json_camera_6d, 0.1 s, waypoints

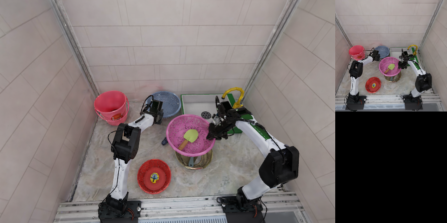R 229 147 840, -42 56 71, -90 -35 -25, 12. L -56 29 1068, 14 -2 99, -17 99 4, 11. Camera 909, 1 -65 -76
{"right": {"position": [0.229, 0.147, 0.840], "rotation": [-0.104, 0.751, -0.652, -0.903, -0.347, -0.255], "gripper": 0.012}, "left": {"position": [-0.056, 0.029, 1.068], "rotation": [0.977, 0.169, -0.132, -0.165, 0.985, 0.039], "gripper": 0.011}}

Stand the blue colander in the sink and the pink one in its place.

{"right": {"position": [0.229, 0.147, 0.840], "rotation": [-0.107, 0.751, -0.651, -0.902, -0.348, -0.254], "gripper": 0.000}, "left": {"position": [-0.059, 0.011, 1.034], "rotation": [0.975, 0.175, -0.134, -0.172, 0.984, 0.034], "gripper": 0.000}}
